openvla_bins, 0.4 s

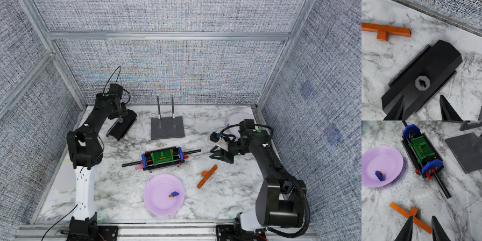R 142 148 816, -73 30 61, 22 -74 63, 26. L -354 -35 1034, -22 21 95, 91 -31 28, 45. Camera 887, 1 -65 -76

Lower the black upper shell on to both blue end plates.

128 128 128 128 128 128 70 129 129 128 128 128 128 122
